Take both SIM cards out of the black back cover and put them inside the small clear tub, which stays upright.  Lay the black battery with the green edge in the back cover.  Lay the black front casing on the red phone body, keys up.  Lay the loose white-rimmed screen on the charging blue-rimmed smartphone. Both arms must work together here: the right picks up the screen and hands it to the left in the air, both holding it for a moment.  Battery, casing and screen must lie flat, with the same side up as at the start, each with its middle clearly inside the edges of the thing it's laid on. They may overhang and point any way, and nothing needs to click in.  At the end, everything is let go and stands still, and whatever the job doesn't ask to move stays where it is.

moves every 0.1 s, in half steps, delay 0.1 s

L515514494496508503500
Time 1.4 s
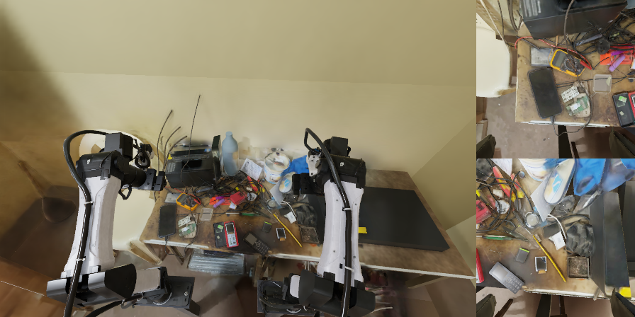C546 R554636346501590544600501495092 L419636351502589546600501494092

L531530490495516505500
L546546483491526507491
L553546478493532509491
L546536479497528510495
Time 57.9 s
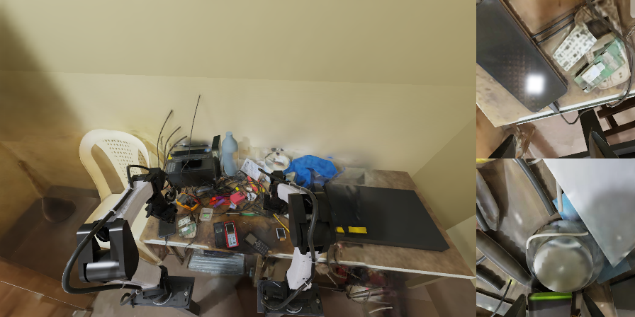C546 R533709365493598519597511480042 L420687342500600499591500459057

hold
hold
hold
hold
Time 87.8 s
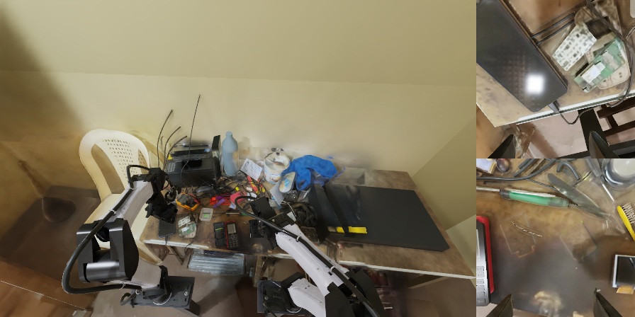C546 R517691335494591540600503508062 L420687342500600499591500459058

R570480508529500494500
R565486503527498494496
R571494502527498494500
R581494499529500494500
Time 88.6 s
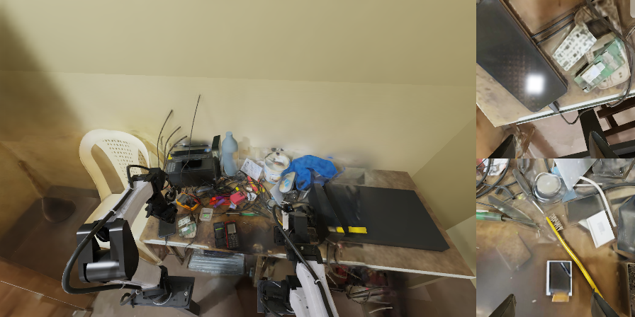C546 R540693334497577564600501502059 L420687342500600499591500459058

R511522505516502496500
R511514507512502496500
R511508507510504497500
R511504507507504495500
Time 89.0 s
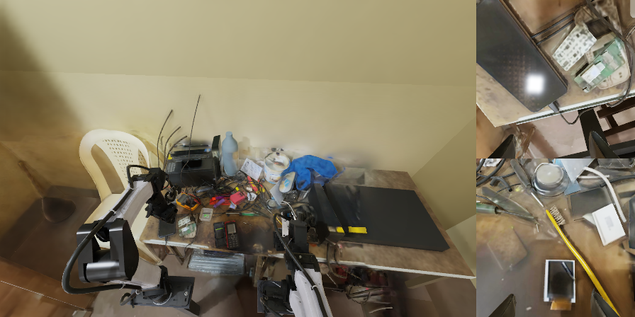C546 R540699334496573569600502504059 L420687342500600499591500459058

R511504507505504495500
R511502509505504495500
R511504509505504495500
R511504509505504495500
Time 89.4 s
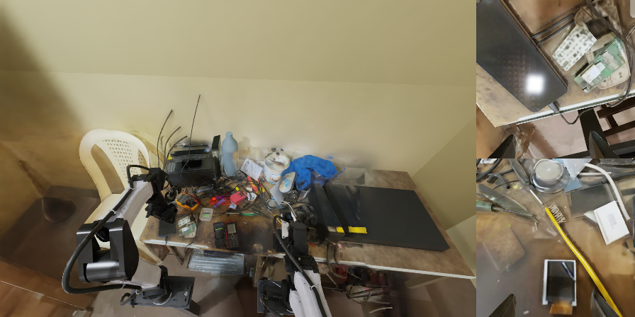C546 R540701334496572570600502504059 L420687342500600499591500459058

R511500507503504495500
R511494507503504495500
R511488509505504495500
R511488509505504495500
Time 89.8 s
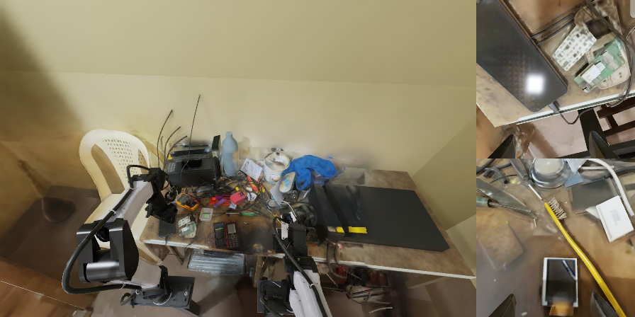C546 R540703333496572569600502504059 L420687342500600499591500459058

R511488509505504495500
R512486510505504495500
R512486510505504495500
R512486510505504495500
R512486510507504495500
R512484510507504495500
R511488509505504495500
R511488507503504495500
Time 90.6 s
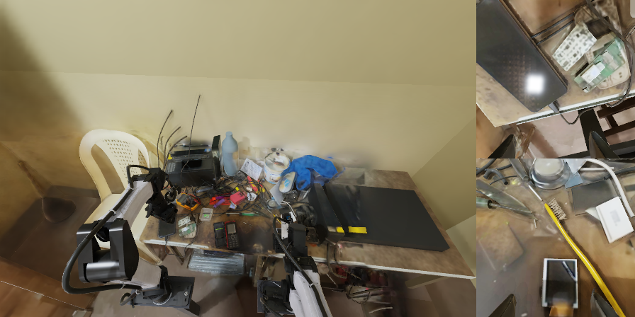C546 R540703334496572569600502504059 L420687342500600499591500459058

R511488507505504495500
R511488509505504495500
R511488507503504495500
R511488507503504495500
R511488507505504495500
R511488509505504495500
R513500506503502495487
R515510506503500495487
R512516500501498496494
R508518499
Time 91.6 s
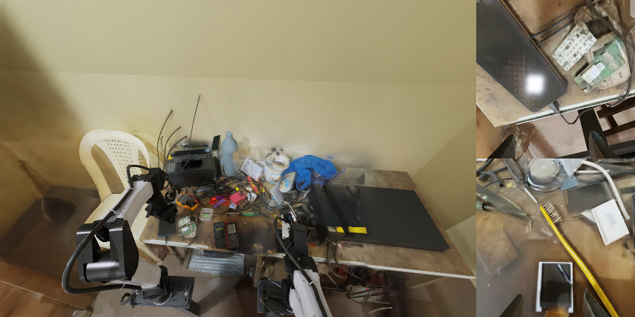C546 R541704335497571571600501503046 L420687342500600499591500459058

R505512503
R505512503
R506510501
R506508503
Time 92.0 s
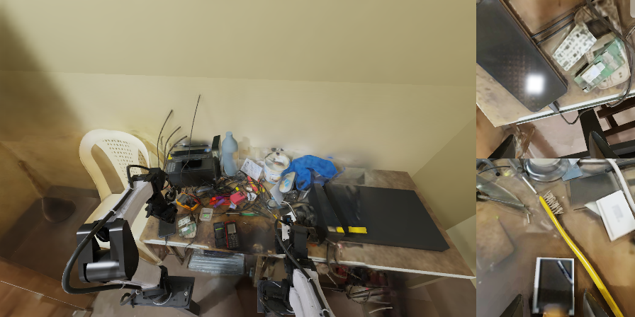C546 R541708334496571570600501505046 L420687342500600499591500459058

R506508503
R506504503
R506502501
R506502499
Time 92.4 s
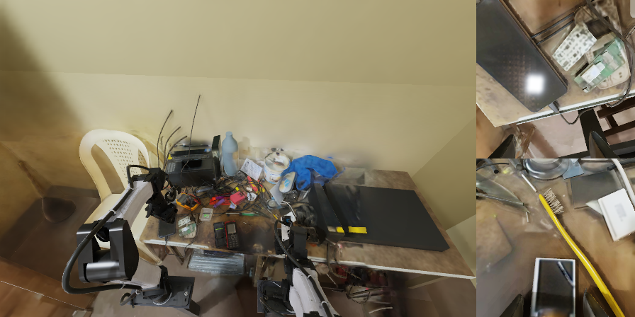C546 R541709335496570571600500506046 L420687342500600499591500459058

R506502499
R506502499
R506502499
R506502499
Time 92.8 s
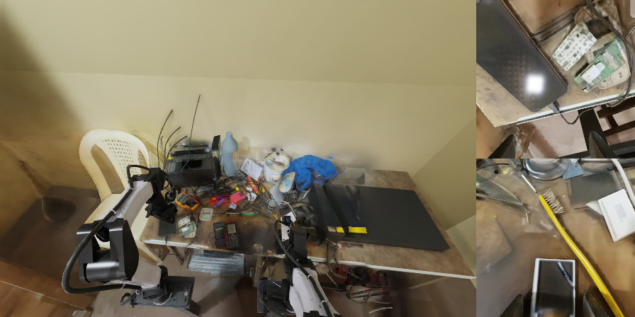C546 R541709335496570571600500506046 L420687342500600499591500459058

R506502499
R506502499
R506502497
R506502497
R506502499
R506502497
R506502497500502498494
R506502497500502498494
R506502497500502498488
R506502497500502498488
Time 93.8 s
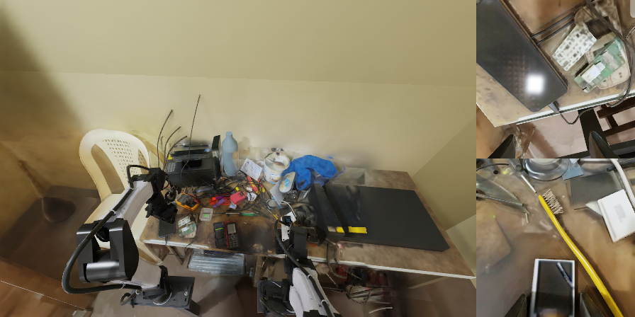C546 R542709335496570571600500506038 L420687342500600499591500459058

R506502497500504498488
R506502497500504498488
R506504497498504498494
R508504497498504498494
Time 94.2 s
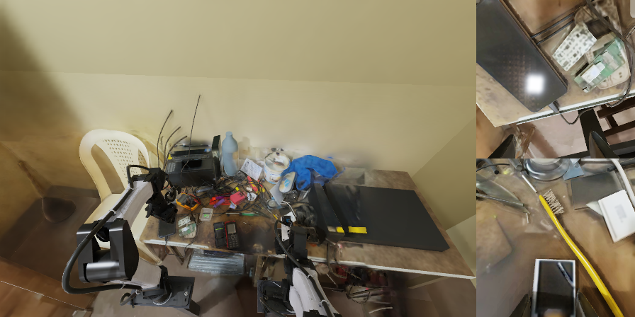C546 R541709335496570571600500506035 L420687342500600499591500459058

R508502497498504498494
R506502497500504498504
R506502499
R506502497
R506502497
R508502497
R508504497
R508504497
R506502497
R506502497
R506502497
R508504497
R508504497
R509490507502504498500 L514498502498484498500
R508478517506504497500 L529496504496468499500
R509460521508504497500 L539494507494454499500
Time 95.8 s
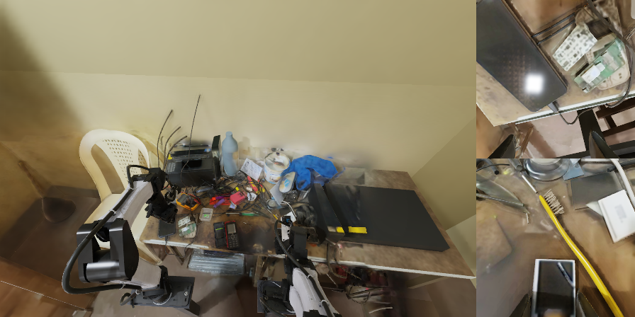C546 R541709335496570571600500506035 L420687341500600498593500463058

R510442525510504497500 L546492512494446499500
R510416525510498497500 L544494512496444499500
R510390531512494496500 L542494512496446499500
R509384535518490496500 L534494511496454499500
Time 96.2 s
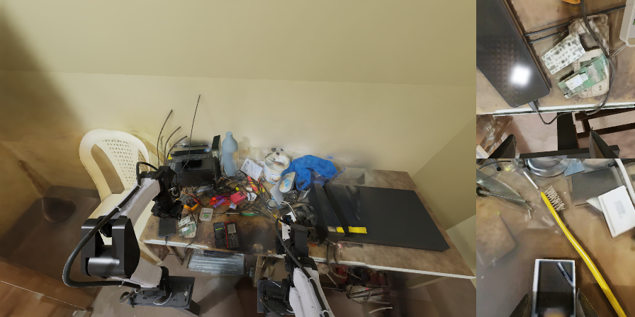C546 R542705333495573568600502506035 L427686342500600495599499484058

R499382533518478496500 L536494511495454497500
R487386524514468496500 L542494510495450497500
R488402526513470494500 L536496509495460497500
R464416529515468494500 L534496509495460497500
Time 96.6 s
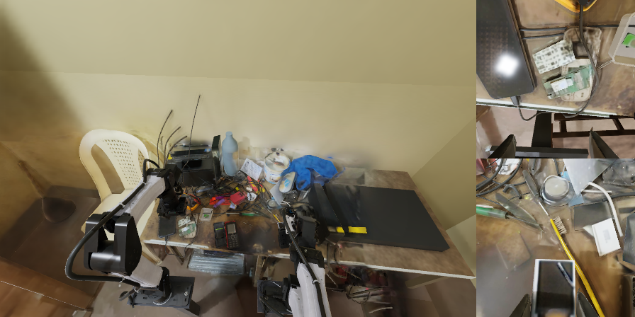C546 R541692336488572568599502515035 L432685342501600494600499506058

R439438523511466494500 L534494509496460499500
R430444522510468497500 L536494509496462499500
R426450522510472497500 L536494509496462499500
R424458523508476497500 L535496507494460497500
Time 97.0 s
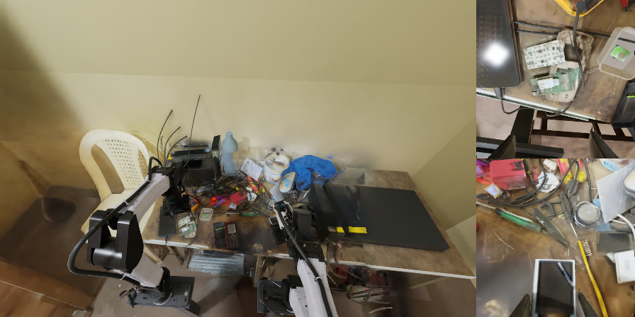C546 R531686337475570566594501535035 L436684343503600492597499524058

R423464525506480497500 L536496509494460497500
R453464527508492499500 L527498508496470499500
R452462529508494499500 L527498508496470499500
R439462529510488499500 L531496506496468499500
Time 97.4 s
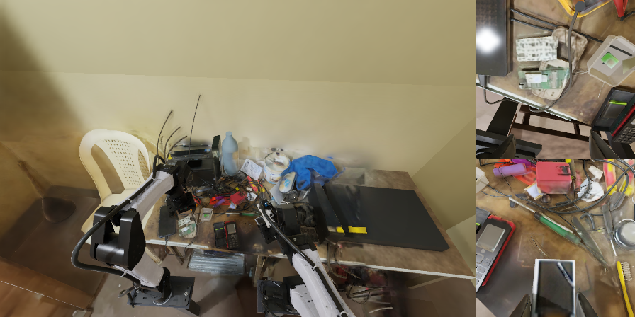C546 R518686338465572559587502550035 L441684344505599491592499540058

R422458531510482501500 L535496507494464499500
R447462528510492501500 L527496506496472499500
R445462528508492501500 L527498508496472499500
R434462532508488501500 L529498508496470499500
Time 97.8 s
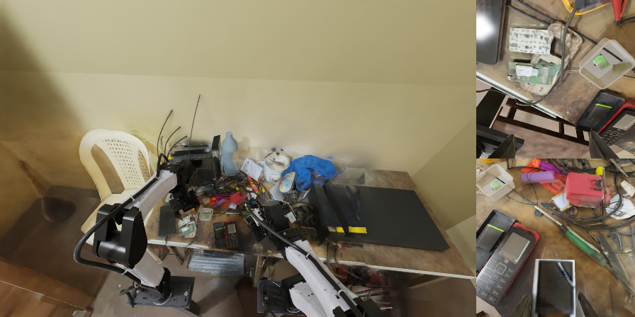C546 R507686339458573554580501560035 L444683344506599490585500553058

R418460534508482503500 L536498509494466497500
R441462528510488503500 L527498506494472499500
R439466527510488503500 L538496509489474491500
R427468528508484503500 L548496511484474486500
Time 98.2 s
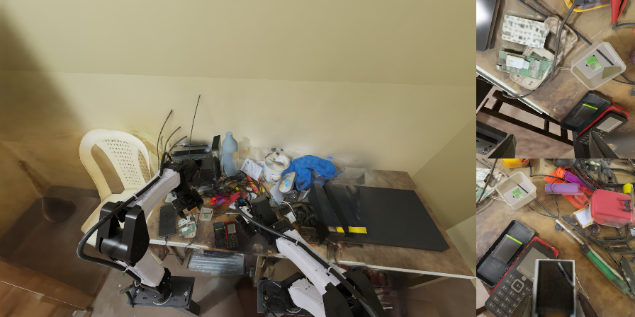C546 R497686340453573549573501569035 L448683345508599489577501564058

R425470529508482503500 L553496515485476482500
R431474526508484503500 L558498512483476480500
R437474523511484505500 L556496512483476480500
R441476523511484505500 L554496513483478480500
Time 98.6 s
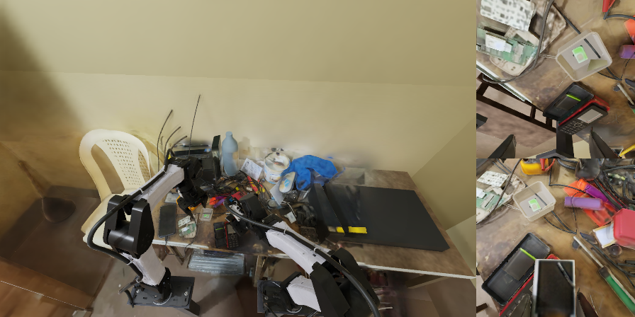C546 R488687342449574544567502574035 L454682347516597484570500572058

R450476519509486505500 L548496509486482484500
R456474518509488505500 L543496506486484486500
R458470518511490505500 L537498505488488488500
R460470520511490505500 L533500505488488490500
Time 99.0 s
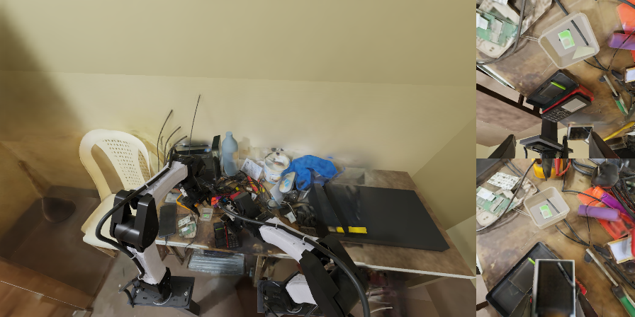C546 R482689343446574540561503579035 L460681349526594480562500579058

R462470519511490505500 L531500506490490489500
R464472519509492505500 L531498506490490489500
R464470517509492505500 L529498506491492491500
R466470517511492505500 L527500506491492493500
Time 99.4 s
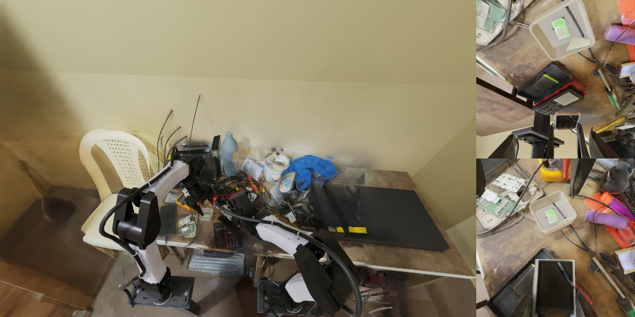C546 R479690343445574537558503581035 L463681350531592478558500582058

R470468518511494505500 L521500503493496495500
R476466517511496505500 L516500500495496497500
R478466517511498505500 L512500500
R478466517511498505500 L512502500
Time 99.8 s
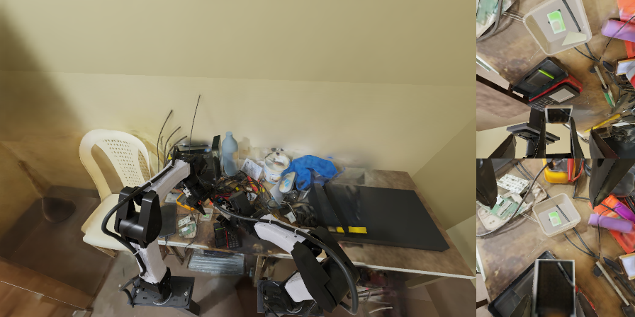C546 R477690343444574536557503582035 L465681350534591477555500583058

R480466517511498505500 L510502501
R480466517511498505500 L510502501
R480466517511498505500 L510502501
R480466517511498505500 L510502501
R480466517511498505500 L510502501
R480466517511498505500 L508502501
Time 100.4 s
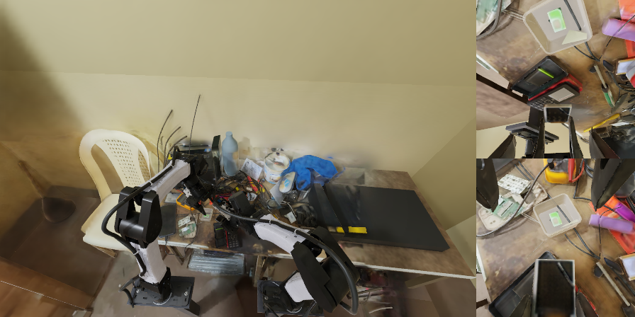C546 R477690343443574536556502583035 L466681350534591477555501583058

R486472514508500503500 L506502501
R493484509 L505500503
R499492506
R501496506
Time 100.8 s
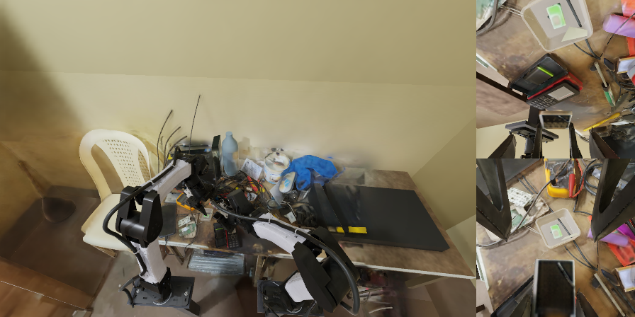C546 R475687344441572538555501583035 L466681350534591476555501584058

R501496506
R501496506
R501496506
R501496506
R501496506
R501496506
R501496504
hold
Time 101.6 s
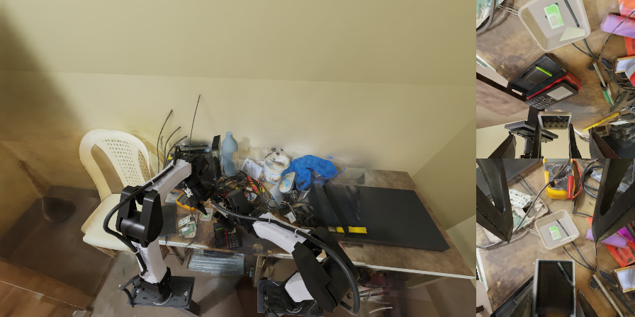C546 R474686345442571538555500583035 L467681350535591477555501584058

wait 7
L509510495498502498500
L517518492
L519520489
L516524486
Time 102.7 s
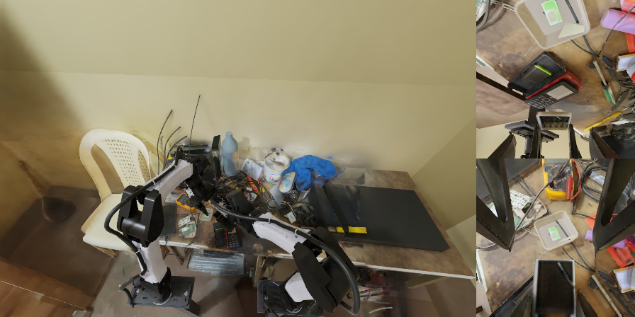C546 R474686345442571539556500583035 L468681350535591476556500583058

L510526482494498499500
L508526483494498499500
L506522485494498499500
L504522485
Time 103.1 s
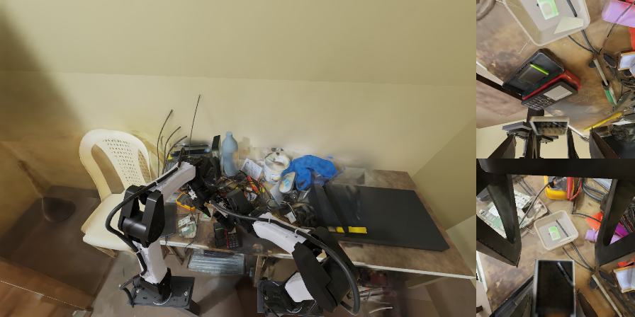C546 R474686345442572539556500583035 L471684349535590476556500583058

L504524485
L504528485
L502522486
L498518488
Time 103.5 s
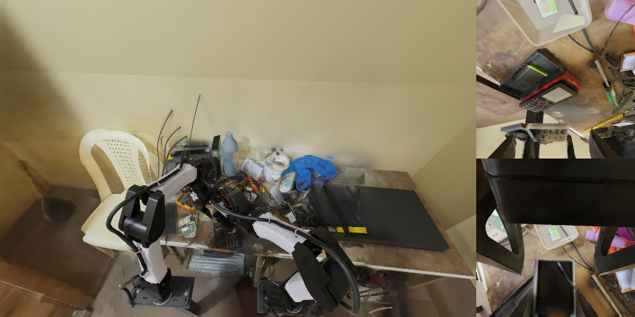C546 R474686345442572539556500583035 L472686349536590476556500583058

L496514488
L497512490
L497512490
L497512490
L497512490
L497512490
L497512490
L497512490
L497510492
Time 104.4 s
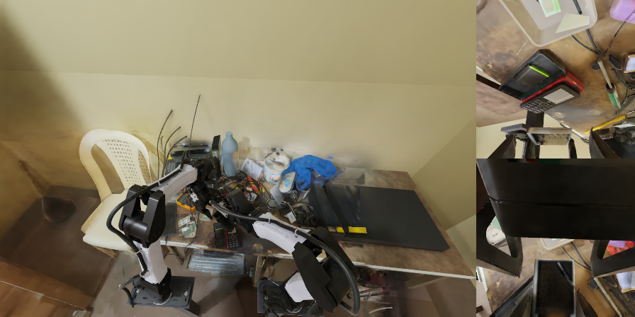C546 R474686345442572539556500583035 L472687348536590475556501583058

L499506496
hold
hold
L500502498500500500494
L500502498500500500494
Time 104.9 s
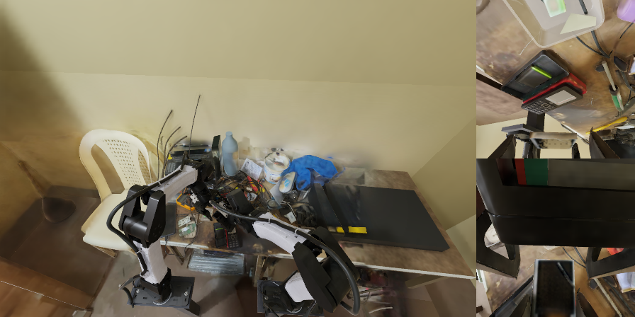C546 R474686345442572539556500583035 L472688347536590474556502583057

L498500498500500500488
L500500500500500500488
L500500500500500500488
L500500500500500500488
